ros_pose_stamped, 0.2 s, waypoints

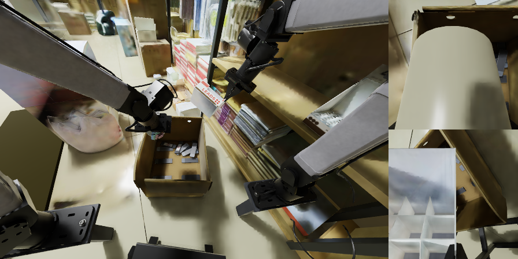R 304 -200 7, 10 34 -94, -68 -67 -31, 2. L 308 72 -131, 50 -5 -86, -12 -99 -1, 85. Camera -68 2 277, 64 -16 -75, -15 -98 8
right_pose: {position: {x: 0.3044, y: -0.1998, z: 0.0074}, orientation: {x: -0.913, y: 0.367, z: 0.019, w: 0.178}}
right_gripper: {position: 0.0016}
left_pose: {position: {x: 0.3085, y: 0.0720, z: -0.1305}, orientation: {x: 0.964, y: -0.058, z: 0.260, w: 0.010}}
left_gripper: {position: 0.0851}

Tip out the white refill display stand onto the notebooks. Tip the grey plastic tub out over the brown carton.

right_pose: {position: {x: 0.3257, y: -0.2250, z: 0.0354}, orientation: {x: -0.917, y: 0.338, z: -0.107, w: 0.180}}
right_gripper: {position: 0.0000}
left_pose: {position: {x: 0.3394, y: 0.0544, z: -0.1448}, orientation: {x: 0.919, y: -0.039, z: 0.392, w: 0.009}}
left_gripper: {position: 0.0444}
